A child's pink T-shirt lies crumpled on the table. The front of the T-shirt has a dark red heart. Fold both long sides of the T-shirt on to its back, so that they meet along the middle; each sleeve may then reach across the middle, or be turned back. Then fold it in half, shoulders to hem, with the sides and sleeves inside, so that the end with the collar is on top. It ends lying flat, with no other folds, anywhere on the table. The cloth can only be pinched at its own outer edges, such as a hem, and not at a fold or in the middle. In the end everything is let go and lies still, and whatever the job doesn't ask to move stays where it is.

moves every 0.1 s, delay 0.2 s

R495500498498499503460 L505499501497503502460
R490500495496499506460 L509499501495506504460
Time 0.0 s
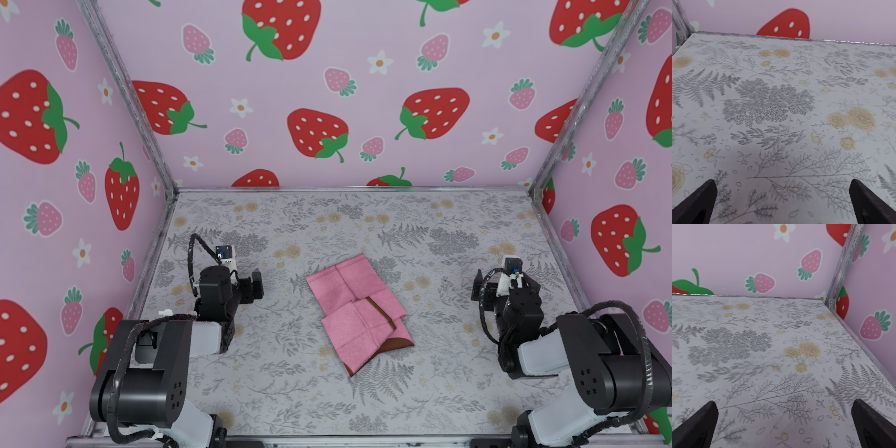C550 R603706379519524595598486483094 L441710382498550587599492507094

R479498489491498513460 L520496504489513508460
R469497484487498520477 L531489509485520512477
R456500477479500527487 L544485510479529516487
R449507471471501532500 L550489505474535519500
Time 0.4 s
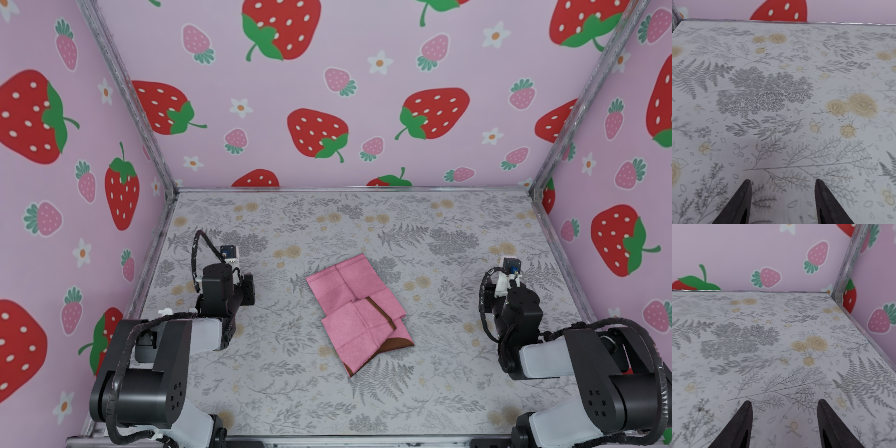C550 R598705377515529594599492486040 L444711382501557582600497502040

R444514463462506532500 L552498498469539520500
R445520455456510530500 L552509491464542521500
R444523449452516525500 L551517485462543521500
R447521446452521519500 L551516481461545519500
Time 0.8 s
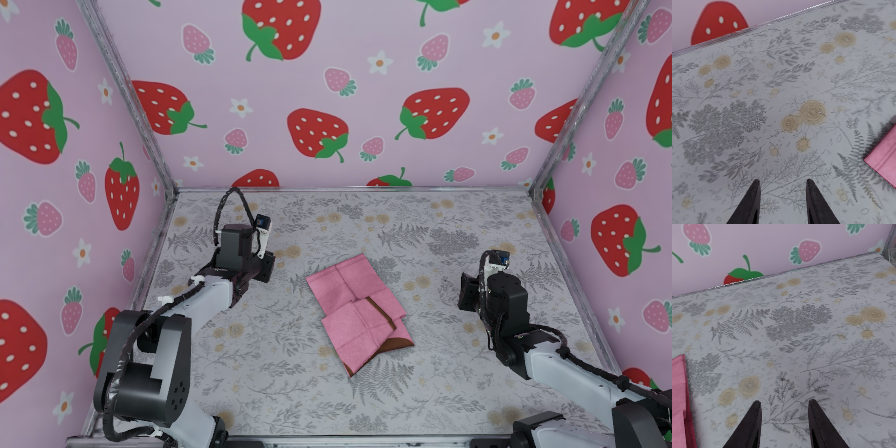C550 R577700371497549587598520492033 L459701391515571569595511469033

R450519445453527510500 L551517479465543516500
R453515444456531503500 L552519478467540513500
R455510445461534495500 L548526476472531510500
R458507446466536489500 L544530477477524507500
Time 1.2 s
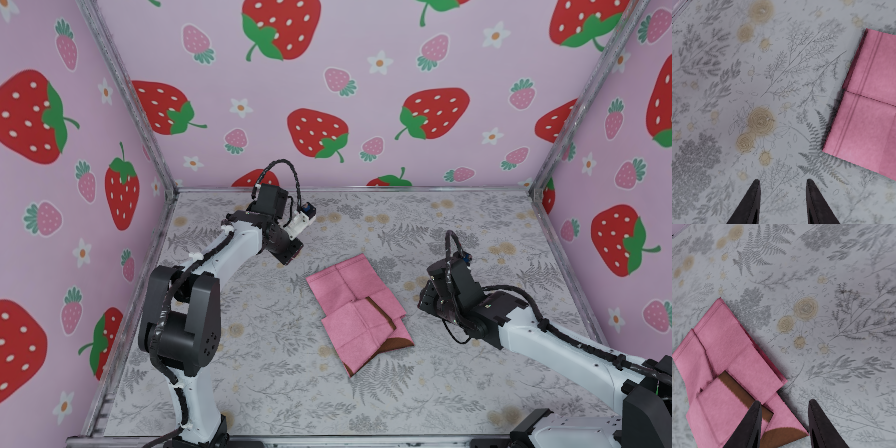C550 R551702358489581558590533472033 L478702396522590538571511431033

R463511449474534485500 L532528478483514504500
R468515451479531482500 L522523483489508503500
R478519457485525483500 L512513488493504501500
R483520464490520485500 L506505492496502500500
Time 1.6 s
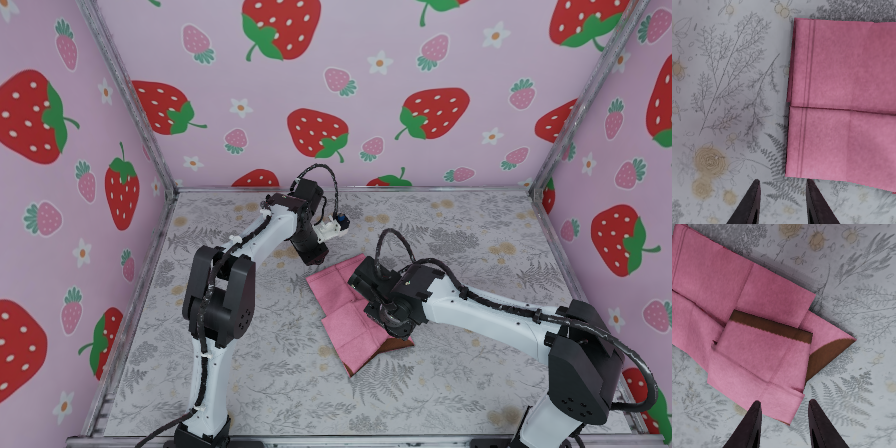C550 R527705345502595530580517443033 L492711394522596516553502415033

R495516473494514488500 L503501495496501500500
R500512481496510490500 L503501495497501500500
R507506488498507492500 L503501495497501500500
R510502493498505493500 L502502494496501500500
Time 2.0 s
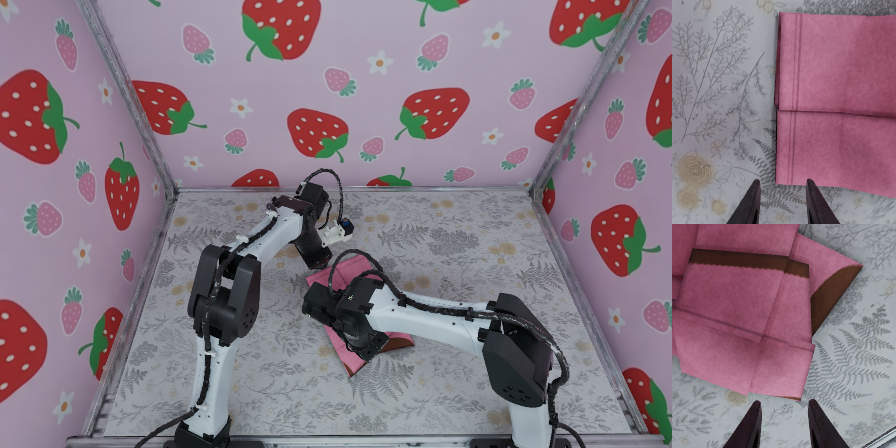C550 R517712335514597520572504430033 L494713393521597513552500414033

R512499494498503493500 L502502494496501500500
R512499495498502493500 L502502495
R512499495498501493500 L502502496
R512500495498501493500 L501501497
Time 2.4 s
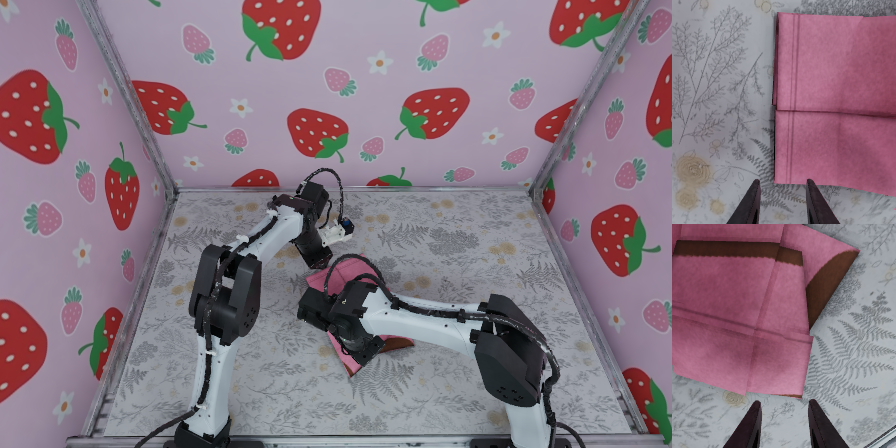C550 R516713335515597519569504427033 L494713392521597511552499414033

R511500495498500494500
R509500496499500495500
R506499498499500496500
R504499499
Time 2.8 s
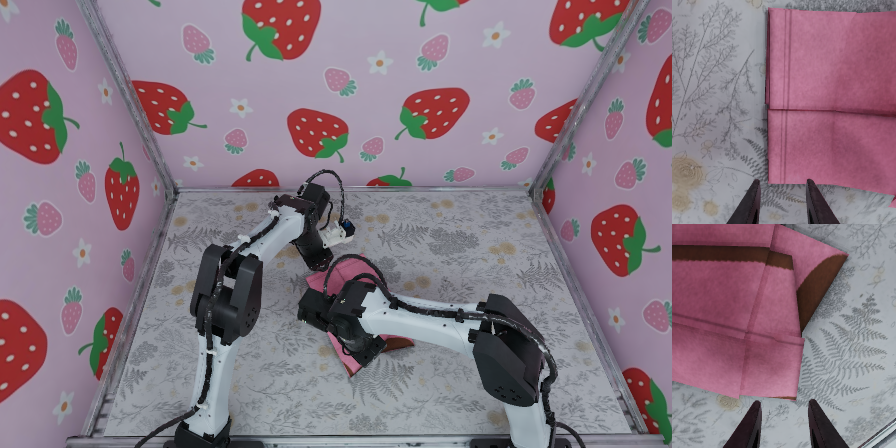C550 R517713334518597518568500427033 L494713391521597509551497414033

R502500501
R502500501
hold
hold
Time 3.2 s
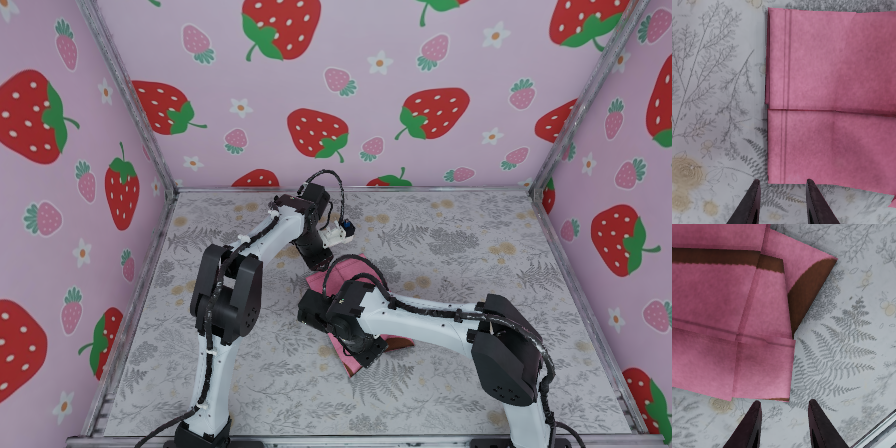C550 R519713333521596516568498427033 L494713391521597509551497414033

R501508502501501500500 L500506504
R501516502 L500512506501501500500
R501528502502502500500 L501522509
R502538502502503500500 L500530512502501500500
R501536503502503501500 L500531510
R498531505502502502500 L500529507
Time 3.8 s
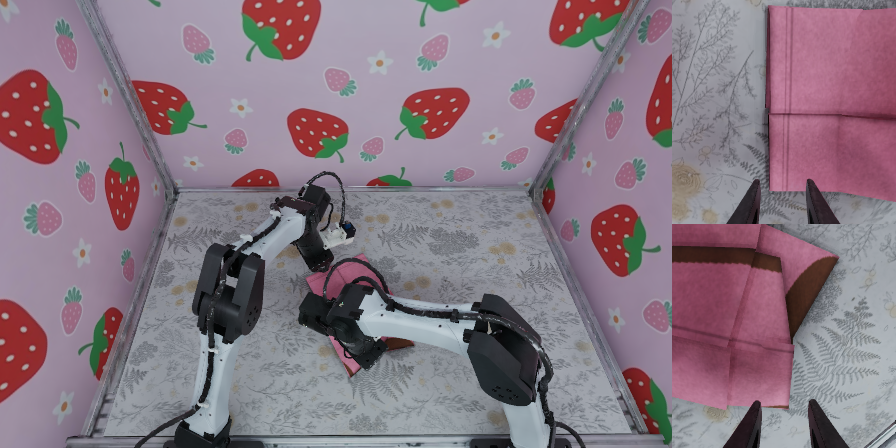C550 R519717333522596517567497426033 L495716392521597509550497413033

R496522506502501503500 L499524503
R497517505502501503500 L499519503
R499512503 L498514501
R500508503 L497511501
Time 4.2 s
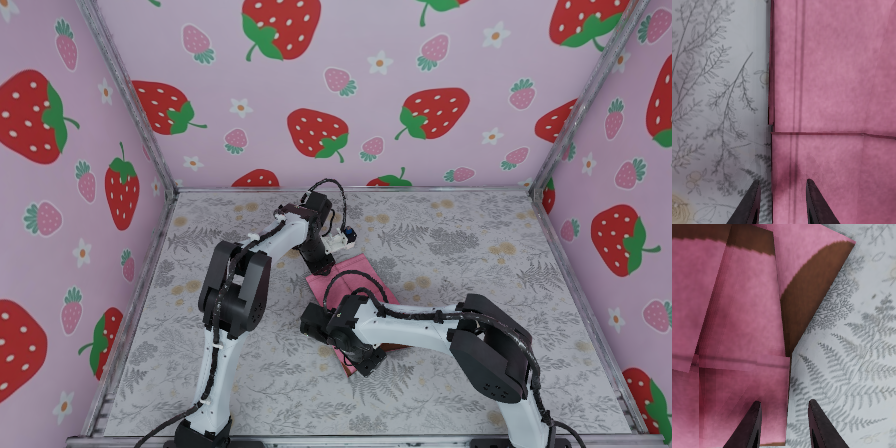C550 R520725333523596517566498425033 L496723394522597510549498413033

R500506502 L496509499
R501506502 L496509499
R502506502 L496509498
R502505501 L496509498
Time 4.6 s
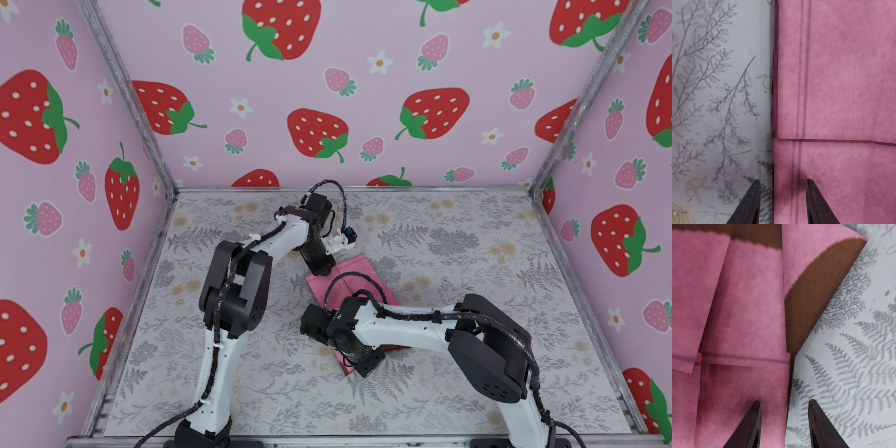C550 R519726333521596517566499425033 L496724395522597512549499413033

R502505501 L497508498
R502503501 L498505499
R502502501 L498503499
R502502501 L499503499
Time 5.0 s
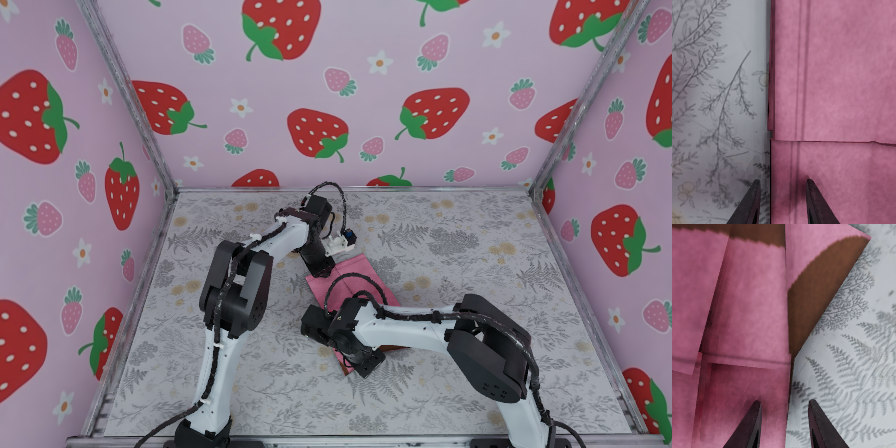C550 R519727333521596518566500425033 L496726394522597511549499413033

L499503499
L499502499
R501501498 L499502499
R500501498 L499502499
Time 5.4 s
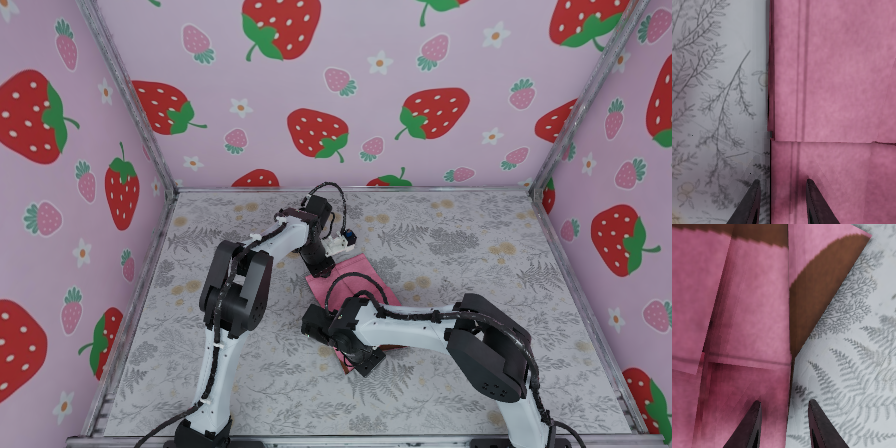C550 R519727334521596519566500425033 L496726394522597511549499413033

R500501498 L499502499
R500501498 L499502499
R500501498 L499502499
R500501498 L499502499
R500501498 L499502499
R500501498 L499502499
L499502499
L499502499
L499502499
L499502499
L499502499
R500498498 L499498499
R500494498 L499494499
R500494499 L499494499
R500495499 L499494499
R499495500 L499494499
R498495500 L499494499
R498495500 L499494499
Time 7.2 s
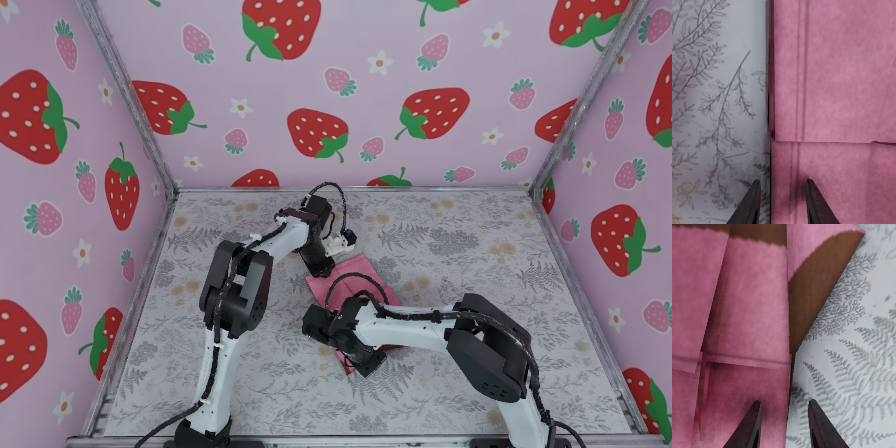C550 R520728334522596518566499425033 L496726394522597511549499413033

R498495500 L499494499
R497495501 L499494499
R497495501 L499494499
R497495502 L499494499
R497495502 L499494499
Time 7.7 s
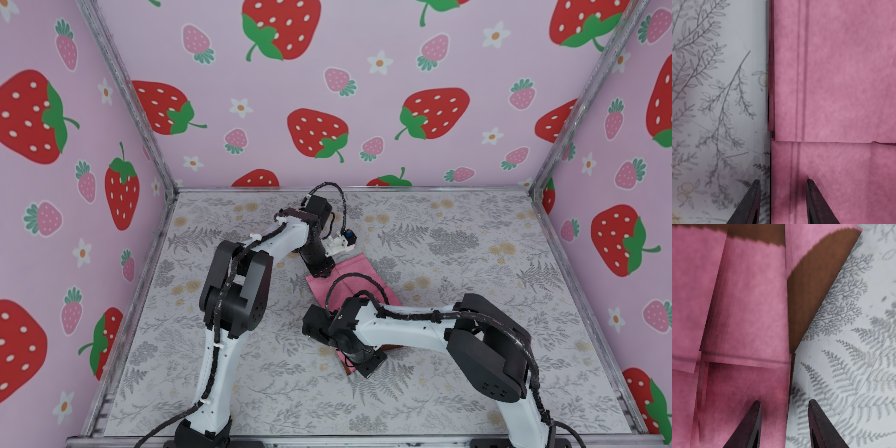C550 R520727333523596517566498425033 L496726394522597511549499413033

R497496502 L499494499
R497496502 L499494499
R498496502 L498494499
R498496502 L499494499
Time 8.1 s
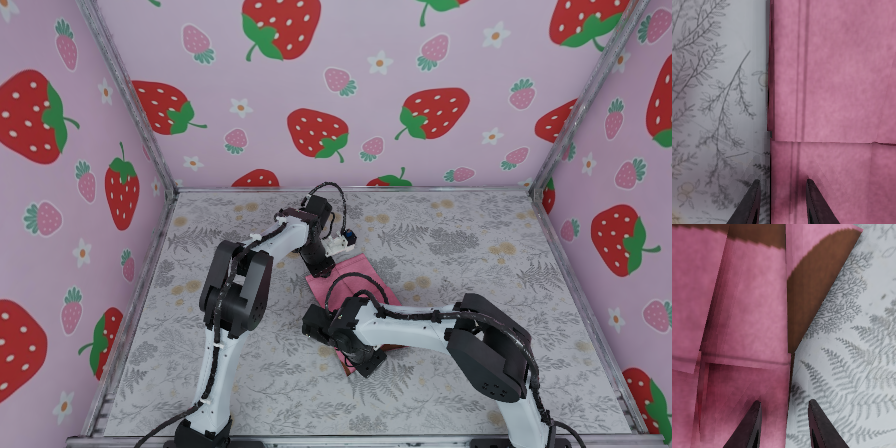C550 R520727333522596517566498425033 L496726394522597511549499413033

R499497502 L499494499
R499497502 L499494499
R500498502 L499494500
R499498501 L499495501
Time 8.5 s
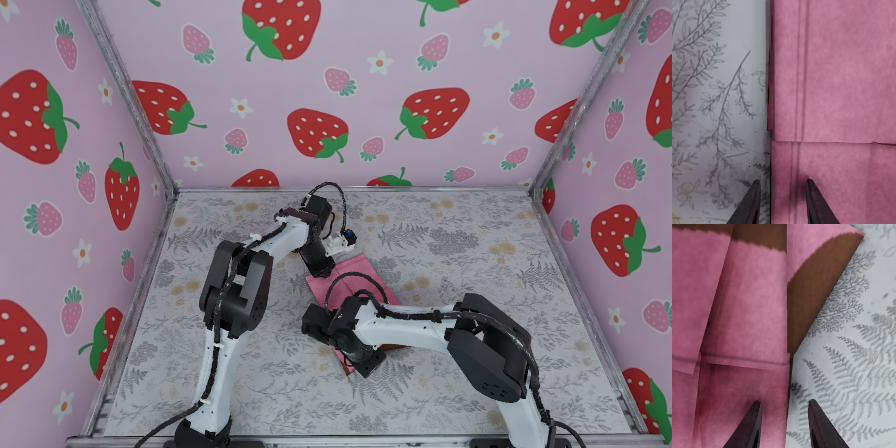C550 R520727333522596517566498425033 L496726394522597511549499413033

R500498501 L499495501
R500498501 L500495502
R500498502 L501495503
R500498501 L501495504
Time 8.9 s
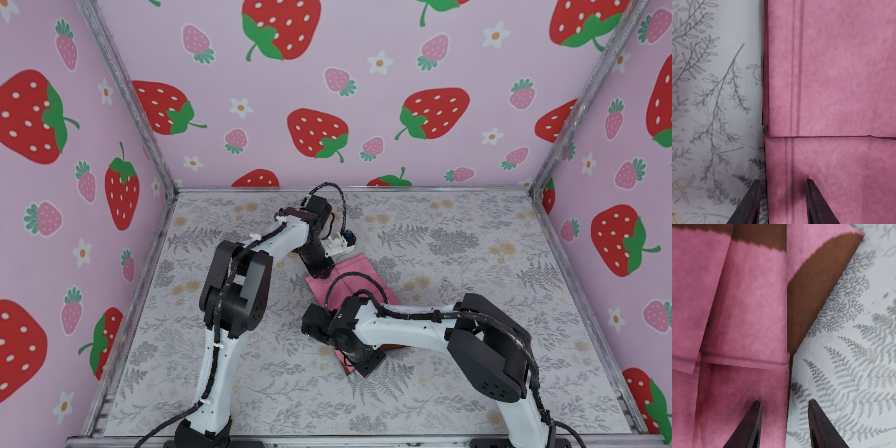C550 R520727333522596517566498425033 L495726393521597509549497413033

R500498501 L501495504
R500498501 L501496504
L501496504
L501496504
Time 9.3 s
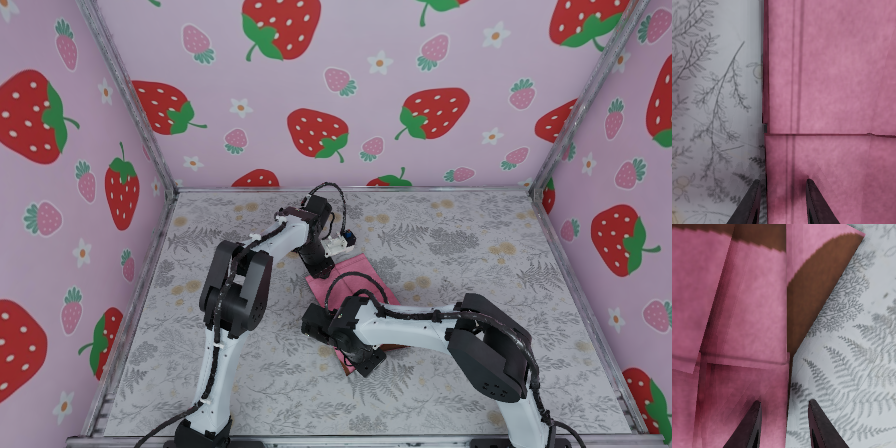C550 R519727333521596517566499425033 L495726393521597509549497413033

L501496503
L501497503
L501497502
L501497502
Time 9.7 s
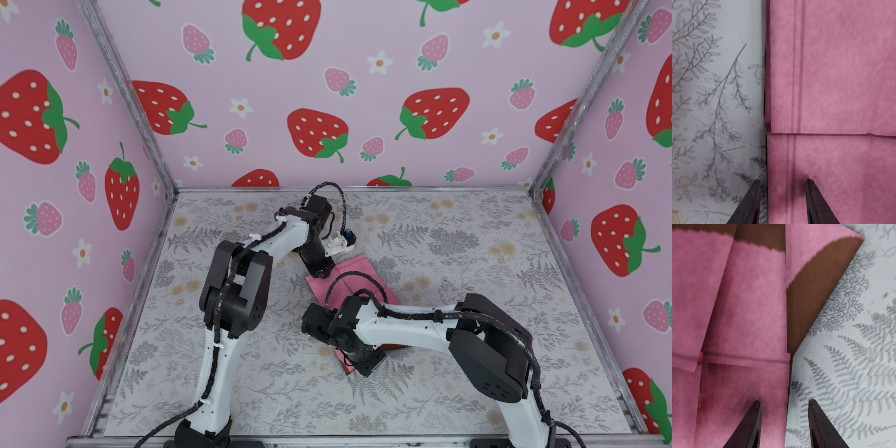C550 R519726333521596517566499425033 L495725393521597509549498413033

L501498501
L500498501
L500498500
hold
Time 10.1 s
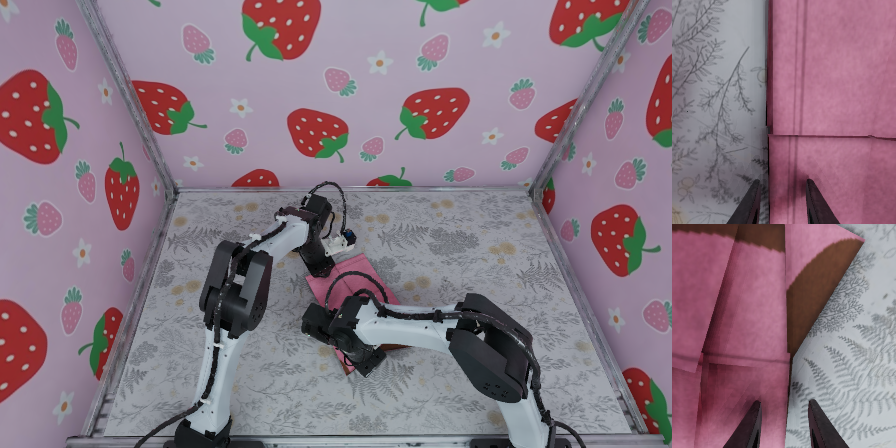C550 R519726333521596518566499425033 L495725394521597510549498413033

R500500500500500500467 L500499500500500500468
R500500500500500500467 L500500499499500500468
R500500500500500500488 L500500499499501500488
R500501500500500500490 L500501499499500500489
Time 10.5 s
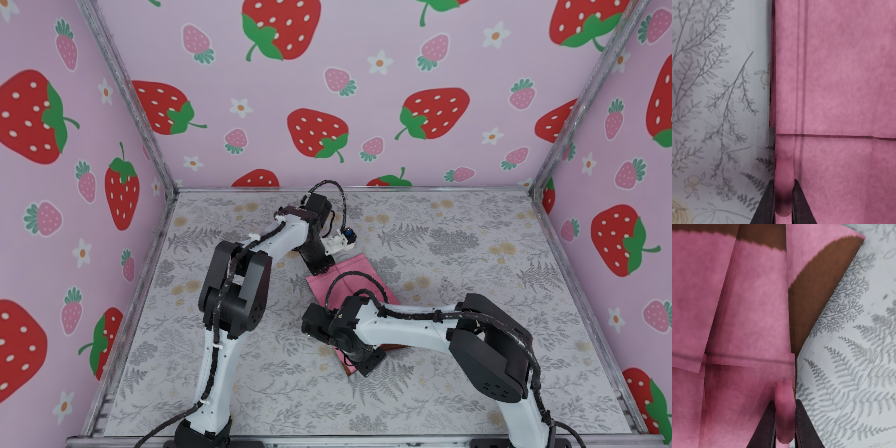C550 R519726334521596518566499425012 L496724394522597511549499413012

R500501500500500500490 L500501499499500500489
R500500500500500500490 L500501499499500500489
R501496503502498497490 L499496500501498497490
R502491506504496495490 L499491501503496495490
R505479514510491488490 L498480504509491488490
R508470521514486482490 L499471506513487482490
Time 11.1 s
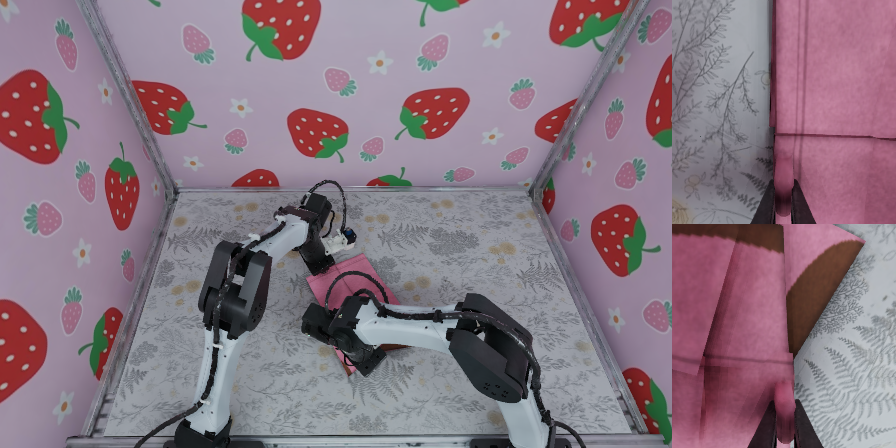C550 R520726334522596519566499425011 L495724394522597512550499413012

R511462526518482477490 L500464510518483477490
R515461529520480472490 L504458516521482473490
R520461530521480468490 L506457520523481471490
R521461532521479466490 L507455523524481470490
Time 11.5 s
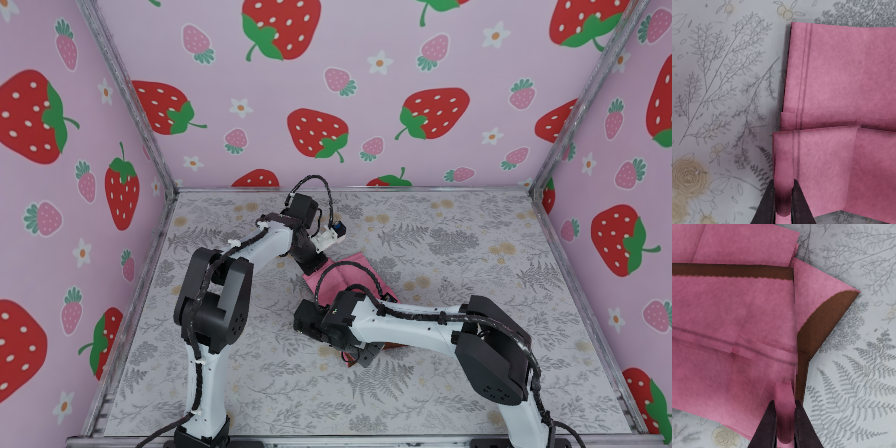C550 R520716340529589535574503433011 L492715393532591527560502420012

R521459535521480467490 L506451525524481471490
R520457538521480468490 L506447526525481473490
R518450543521480473490 L504439528525481476490
R517442548521480478490 L502434528524481480490
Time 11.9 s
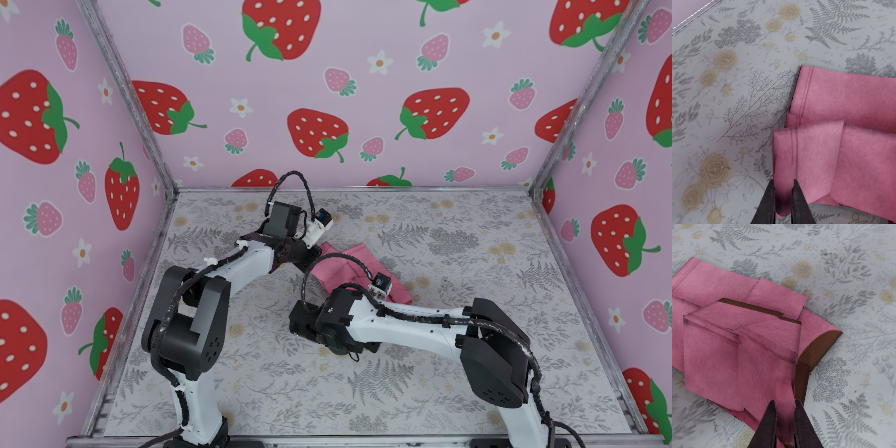C550 R525703349540571558585495447012 L491704396544574551575501434012

R520434553522481483490 L499431529524481484490
R518431556522482486490 L497431527523481486490
R514432556522482487490 L497433525522481488490
R508435556522481487490 L497432524522481488490
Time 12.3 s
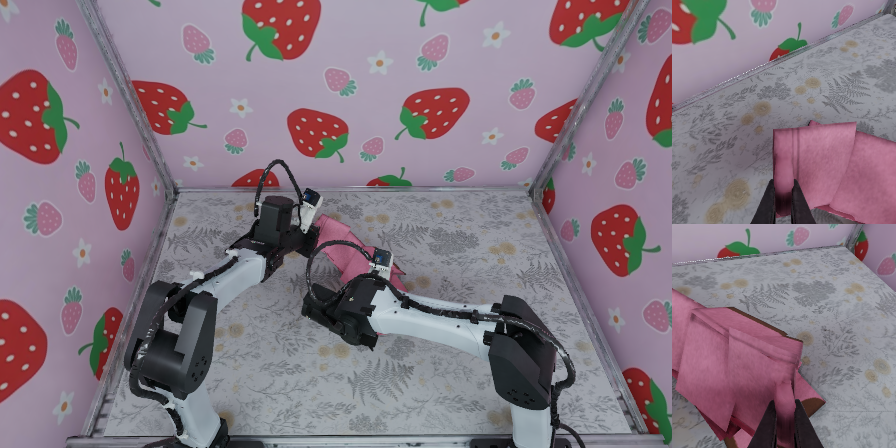C550 R532688361539551577592486463012 L490686402544554572586499448012

R505436557521482488490 L497428525522482489490
R503433559522482490490 L495422526524482489490
R503431562521483494490 L494421526523483490490
R502433562519482497490 L493423525523483491490
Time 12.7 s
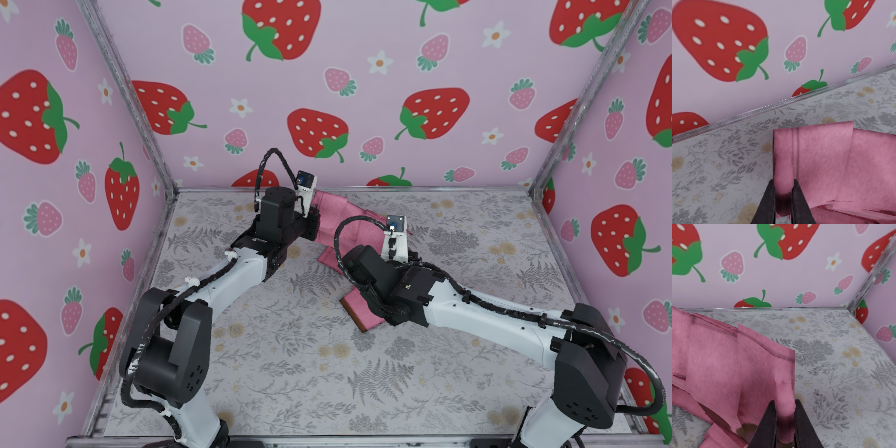C550 R540671377530533589595478476012 L489672407534540585593499463012

R501433562519481499490 L493427524521484493490
R500433561519481501490 L494433524520485494490
R498428562520480502490 L494440525518486495490
R497429563520480503490 L494449527516486496490
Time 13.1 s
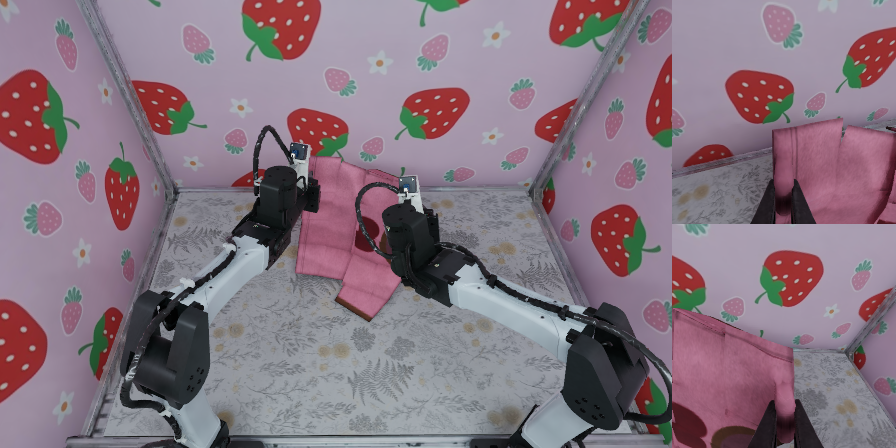C550 R547657395522520595595473484012 L486651413523522595597499477012

R497437563518480501490 L494455528514487497490
R498442562517479500490 L495457527514487497490
R505448558516481500490 L486463528512489498490
R513452553515482501490 L477469529510491498490
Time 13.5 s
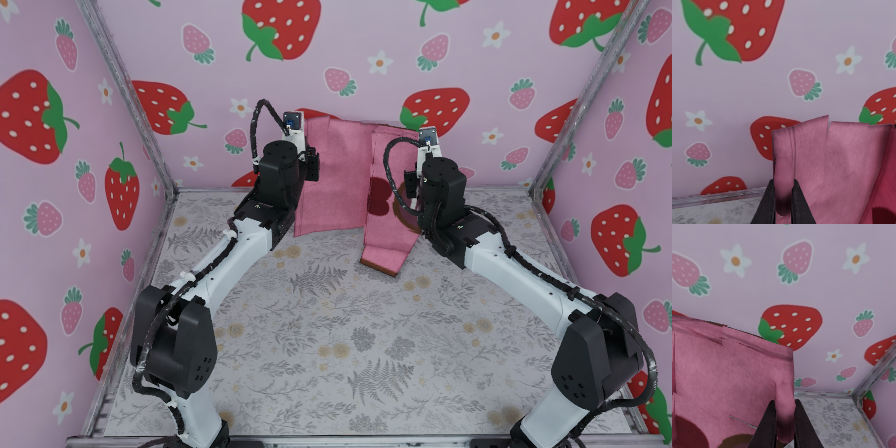C550 R553639413511508599596475491012 L484633420511507599599498489012

R524463545512485501490 L463482533507493499490
R531473540510488501490 L450493537504495500490
R524481530508489501490 L456502533
R514486523507490501490 L472506526
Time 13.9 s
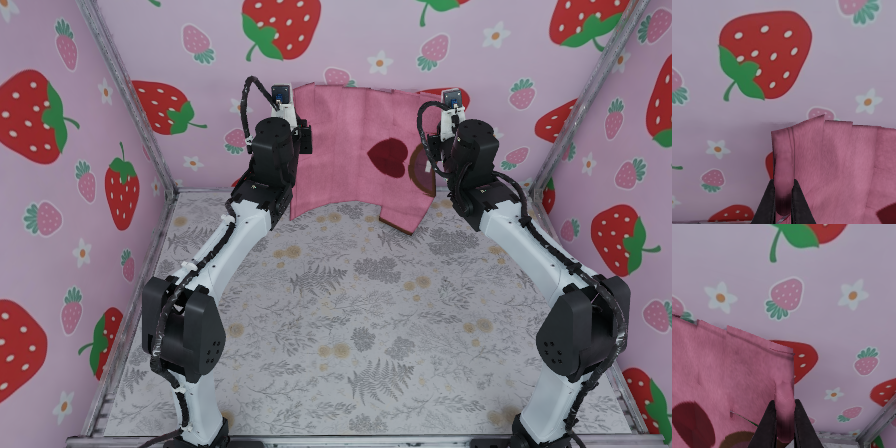C550 R562629428503501600597475497012 L478622426504497600600496496012

R499488515507491501490 L494507517501503501490
R492486510507492501490 L505505512501504500490
R491485507508493501490 L508504509502503500490
R493484507508495501490 L507503509502502500490
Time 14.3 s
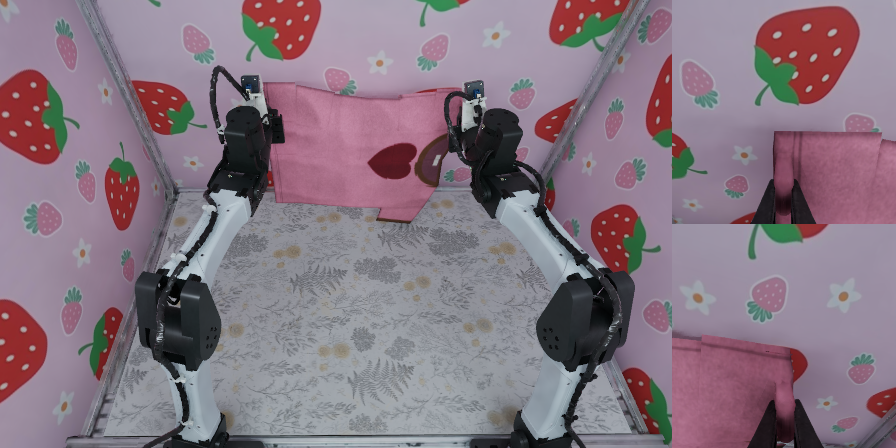C550 R572628434499501600597475501012 L463622433499498600600497501012

R494484507508495501490 L507503509
R495484507508496501490 L506504509
R496485505508497501490 L504503507
R498485503507498501490 L503500504
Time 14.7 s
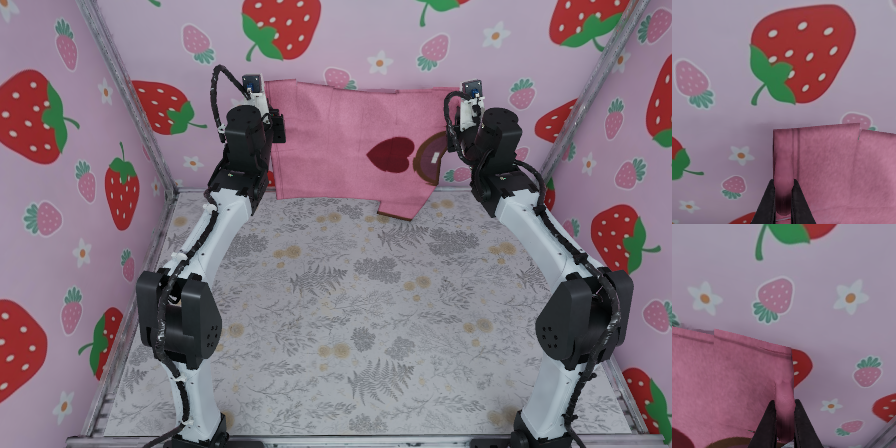C550 R571628435496501600597475504012 L464622434500498600600497500012

R499485501507499502490 L502494501503501500490
R500487500505500501490 L501492499503501500490
R501491500504500501490 L501494499
R501496500 L501496499
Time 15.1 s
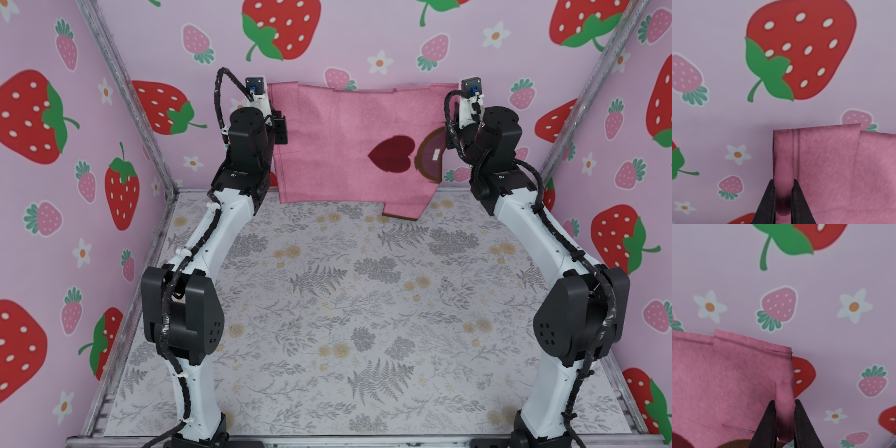C550 R570626436494496600597476505012 L465624435501498600600497499012

L500498499
R500503500
R500504500
R500504500
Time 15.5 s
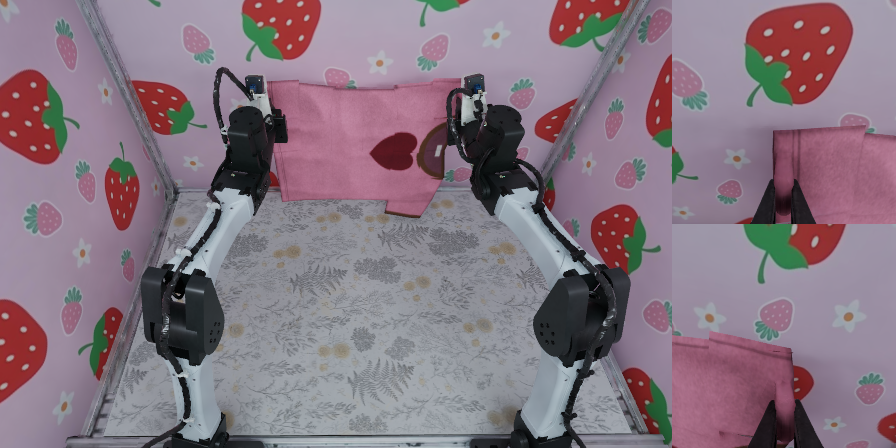C550 R570623436494493600597476504012 L465623435501497600600497499012

R500504500
R500504500
R500504500
R500504500
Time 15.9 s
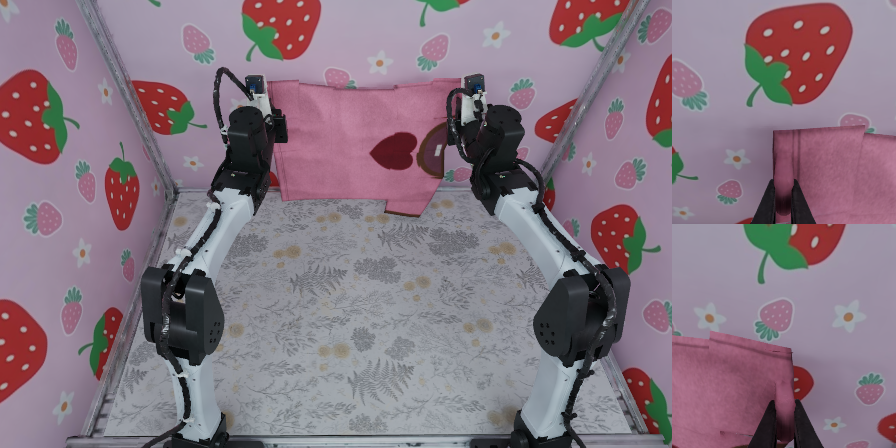C550 R570623436494493600597476504012 L465623435501497600600497499012

R500504500
R500504500
R500504500
R500504500
R500504500
R500503500
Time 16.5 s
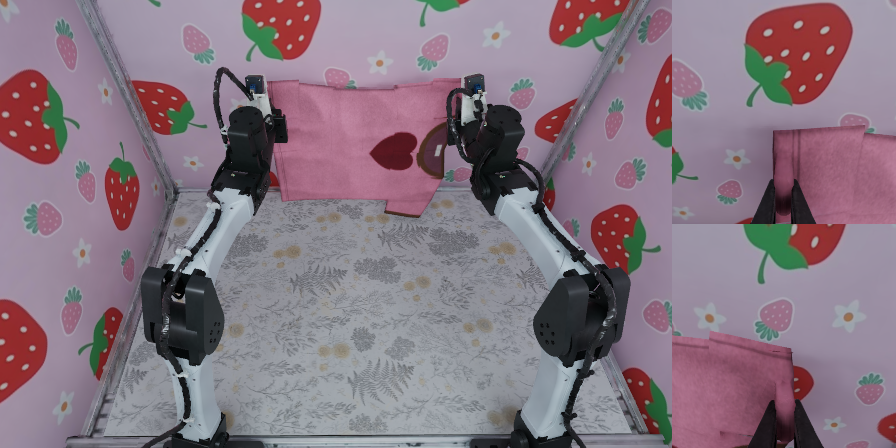C550 R570623436494493600597476504012 L465623435501497600600497499012

R500503500
hold
hold
hold
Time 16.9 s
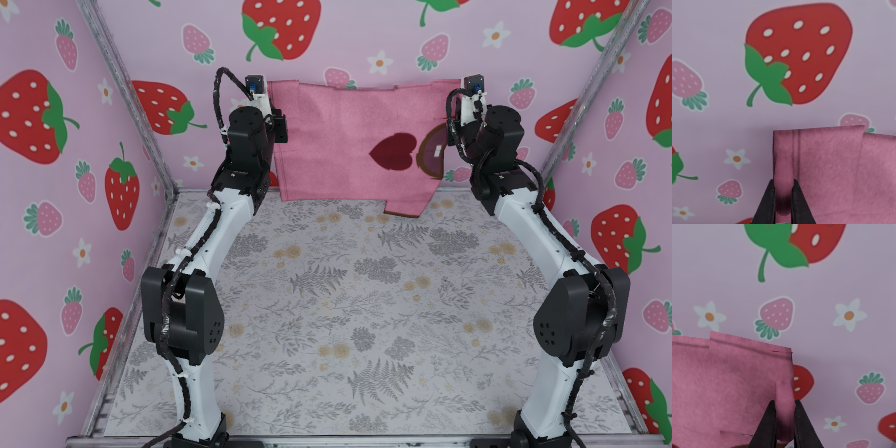C550 R570624436494493600597476504012 L465623435501497600600497499012

hold
hold
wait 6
R500504494498500500490 L500504494499500499490
R500510488 L500510488498500499490
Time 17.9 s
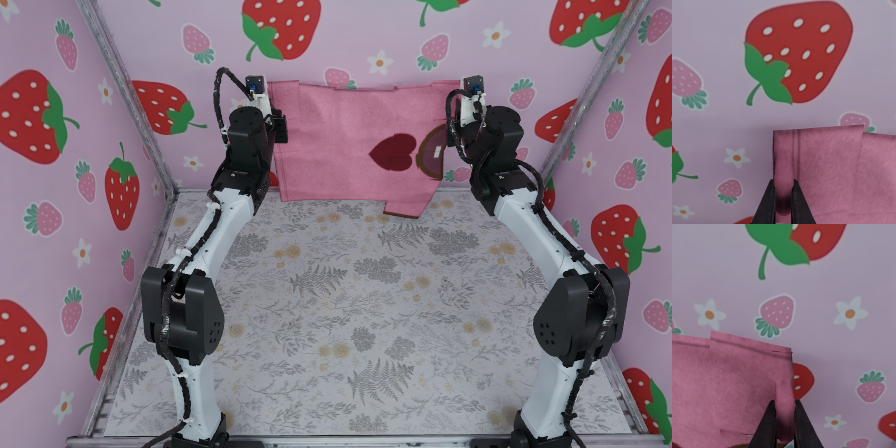C550 R570624436494494600597476504012 L465623435501497600600497499012

R500521472494500500490 L500524472494500500490
R500519456494500501490 L500533458492500499490
R501512443496501502490 L500536448492500499490
R500509439497500502490 L500534445493499498490
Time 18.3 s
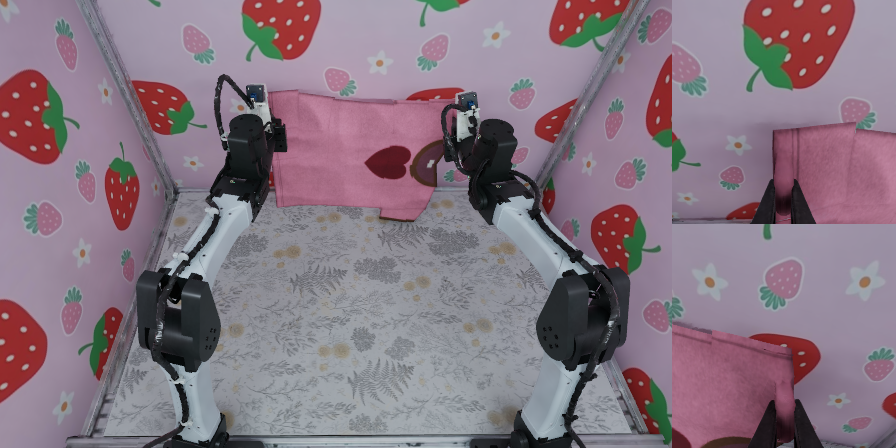C550 R570638433494505600597475507012 L465630431502504600600498498012

R500515440496501502490 L498535446493498498490
R500521444494501502490 L497539448491497498490
R500528447489501502490 L497545449486496498490
R499535448484501502490 L496551450481496498490
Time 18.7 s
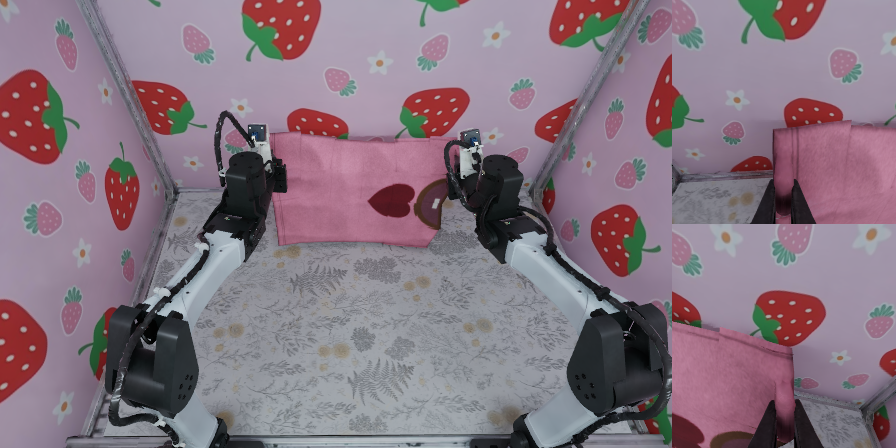C550 R571648414494515599597476509012 L466642412504516599600499496012

R499542448477501501490 L496560450474496499490
R499549447472501501490 L495569449469496500490
R500555446469501500490 L495576447464496501490
R501560444466501500490 L495580445462496502490
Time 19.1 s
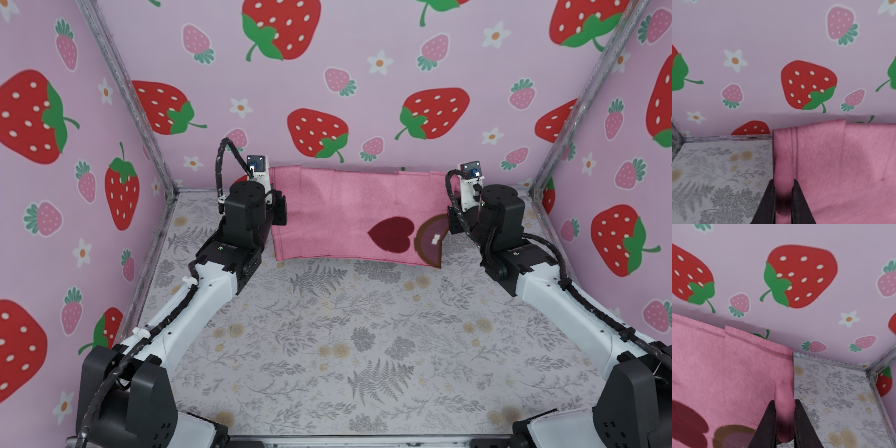C550 R570660398494532595597480513012 L466652397505530595600496496012

R501562444464501499490 L494581445459496503490
R501561445462501499490 L494581444458497503490
R500561446460500499490 L494580445456497503490
R498559447458500500490 L496577446454498503490
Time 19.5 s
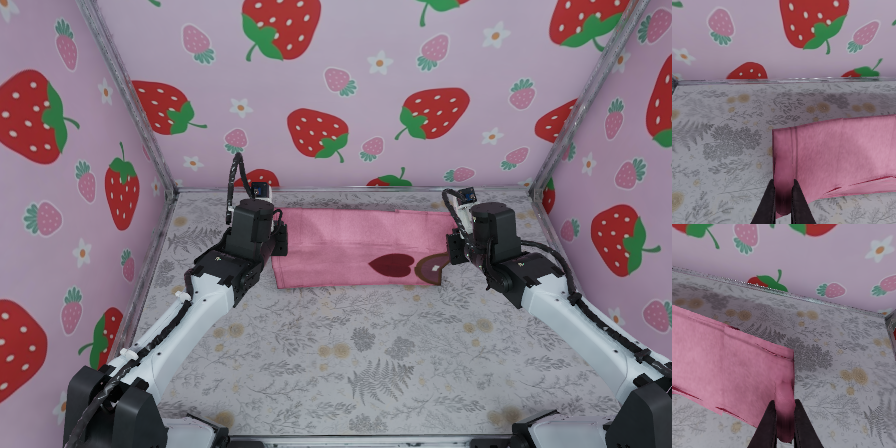C550 R570676383495559581597485517012 L467668383504558581600495498012

R496557450457499501490 L498575447453498503490
R495554450457499501490 L498572447452499502490
R495551447459499502490 L498568443455499502490
R495549444462498502490 L497565440458498502490
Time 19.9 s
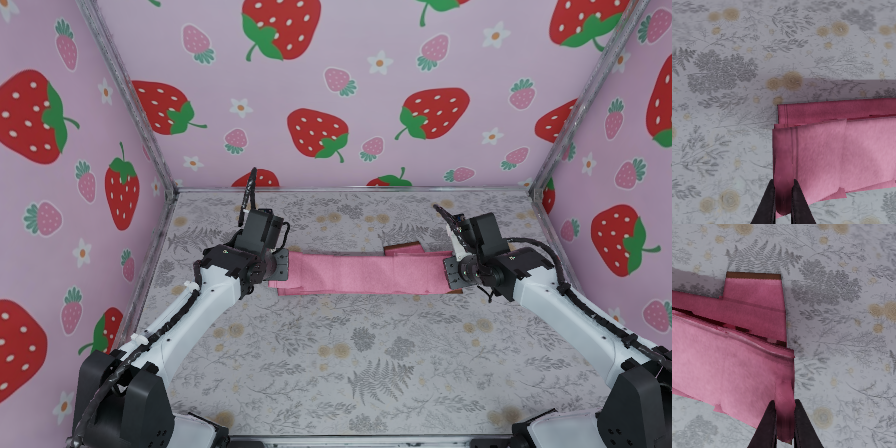C550 R570693369496585553597491521012 L466687371503584554600496500012

R495545442475499502490 L497560437472498503490
R495544440487499501490 L495558435484498503490
R496548444498499501490 L495561439495498503490
R494543460508499502490 L497555456505498502490
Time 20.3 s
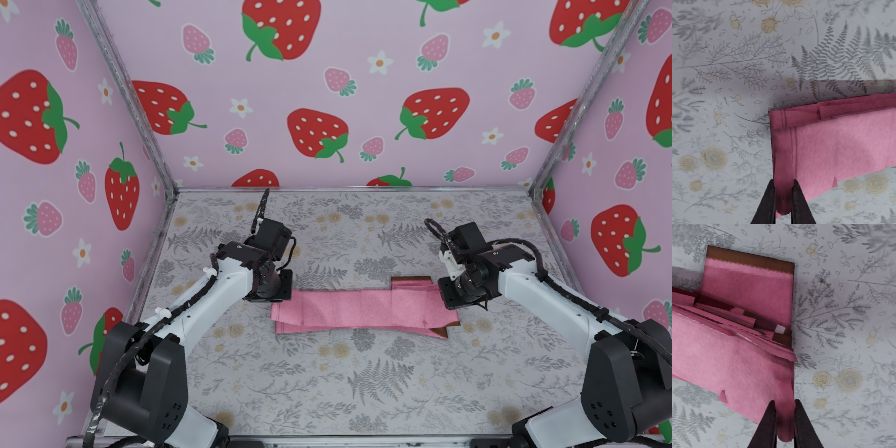C550 R569708355496596526598498522012 L467703358503596526600497501012

R497539476507500501490 L497544480509496501490
R501542480501500498490 L496537495509496502490
R505538478493499496490 L495523502506496503490
R508535470487498495490 L494515501503497503490
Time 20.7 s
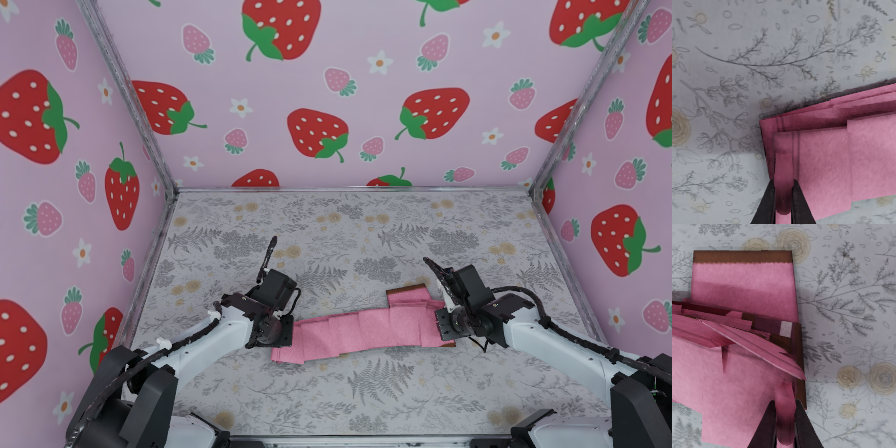C550 R566716350492590544598499521012 L468718344504596528600496499012

R510533464482497494490 L492512496500497504490
R510532462480497494490 L490514491497497505490
R510532461480497493490 L489516488495497506490
R511532461480497493490 L488516486495498506490
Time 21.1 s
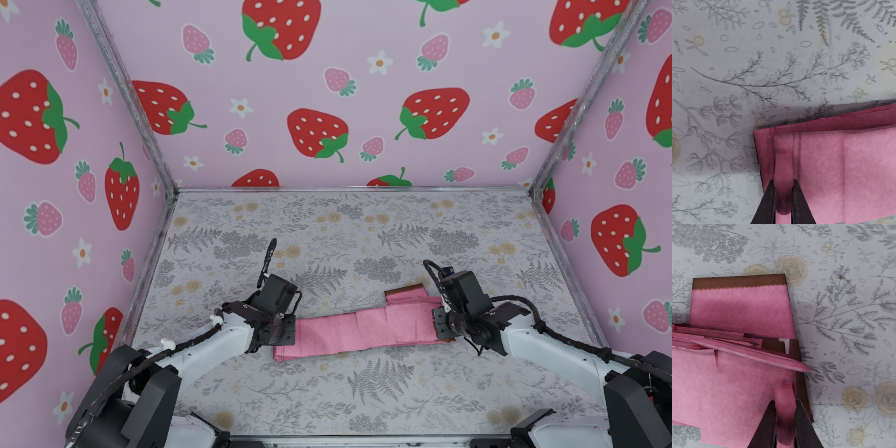C550 R565717353491585551598499519012 L469719347506593536600493500012

R511531461480496493490 L490515487495498505490
R510531461480496494490 L492510490496499504490
R510530461480496494490 L496505495497499503490
R510530461480496494490 L498503497
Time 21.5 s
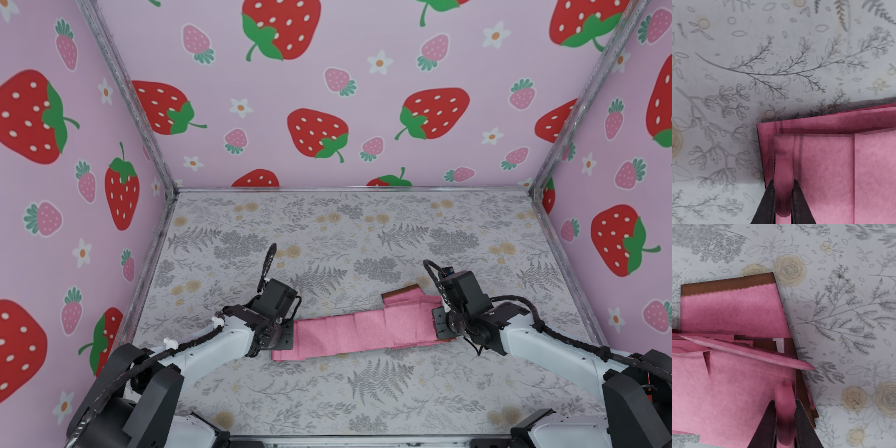C550 R565717353491586551598499519012 L467722345503594534600497502012

R510530461480496494490 L498502497
R509530461480496494490 L499500498
R509530461480496494490 L499500498
R510530461480496494490
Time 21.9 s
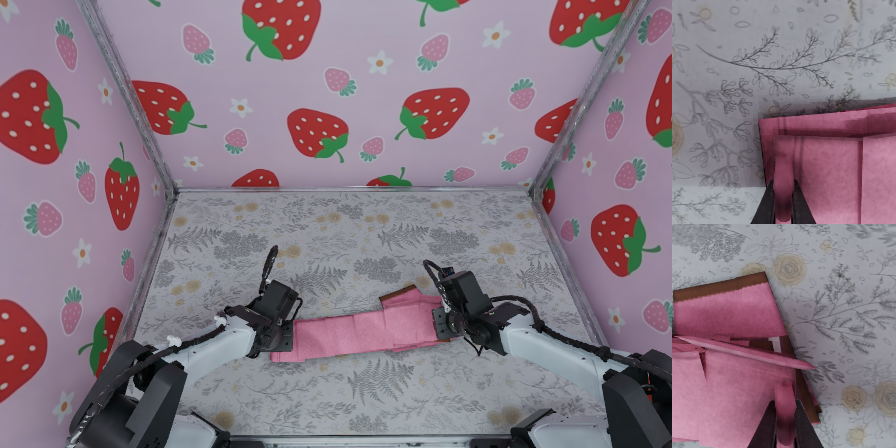C550 R565718353492586551598499519012 L467723345501594533600498503012

R510530461481496494490
R509530461480496494490
R509530461481496494490
R509529461480496494490 L501499501
